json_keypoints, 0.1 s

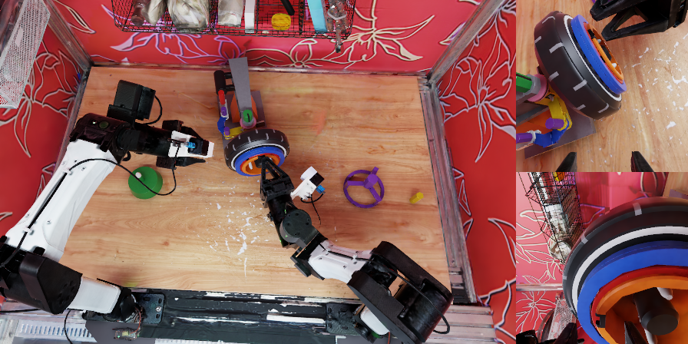R 332 -38 180, 93 37 4, 2 6 -100, 35. L 342 112 221, 19 -68 -71, -93 11 -35, 37. Camera 24 -38 890, 38 2 -93, 5 -100 -1
{"right": {"points": [220.3, -82.3, 175.6, 331.3, -39.7, 207.8, 332.3, -36.5, 152.5]}, "left": {"points": [319.4, 194.0, 305.8, 316.0, 115.4, 210.9, 368.7, 109.3, 231.0]}}

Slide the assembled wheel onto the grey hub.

{"right": {"points": [219.3, -82.6, 180.7, 329.6, -40.5, 215.2, 331.7, -36.6, 160.8]}, "left": {"points": [319.5, 194.1, 305.8, 315.8, 115.5, 210.8, 368.7, 109.3, 231.0]}}
